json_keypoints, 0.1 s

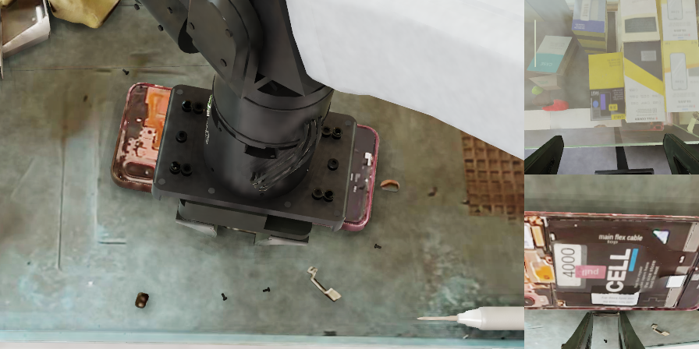R 307 -100 17, -2 -1 -100, -21 -98 1, 25. L 275 347 305, 47 -2 -88, -2 -100 1, 92. Camera 2 -4 700, 44 -15 -89, -7 -99 13
{"right": {"points": [309.2, -99.4, 137.2, 311.5, -78.0, 17.0, 302.0, -122.2, 17.5]}, "left": {"points": [217.9, 349.2, 410.5, 273.6, 291.2, 305.3, 275.8, 403.3, 304.4]}}

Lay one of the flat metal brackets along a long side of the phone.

{"right": {"points": [309.4, -99.3, 137.1, 311.2, -79.1, 16.9, 302.2, -121.1, 17.4]}, "left": {"points": [217.8, 349.2, 410.7, 273.7, 291.2, 305.5, 275.8, 403.4, 304.6]}}
